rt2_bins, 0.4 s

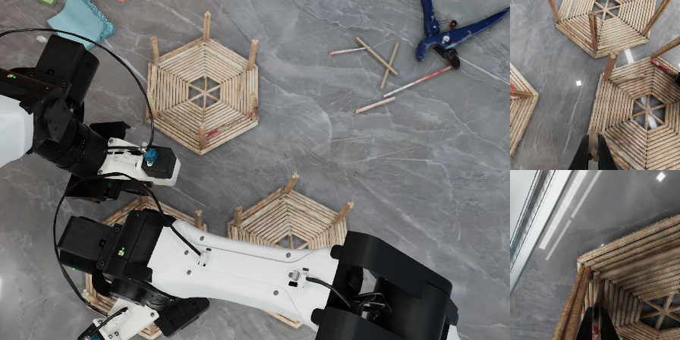R 127 62 28, -7 -4 -100, 80 59 -8, 9. L 274 102 80, -14 -57 -81, -96 26 -2, 10. Camera 0 2 875, 35 -6 -94, -2 -100 5

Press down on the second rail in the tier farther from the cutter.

0 130 131 142 134 125 128 203 128 128 128 128 128 128 237
